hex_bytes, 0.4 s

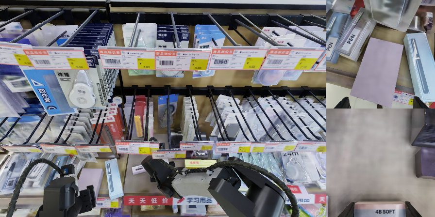R 4 712 368, -7 71 70, 99 -1 11, 57. L -270 619 225, -18 71 68, 97 0 26, 73. Camera 737, 1 70 72, 100 -2 0

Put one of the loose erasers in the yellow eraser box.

9638486457F79A07C66F380080080080080080034C
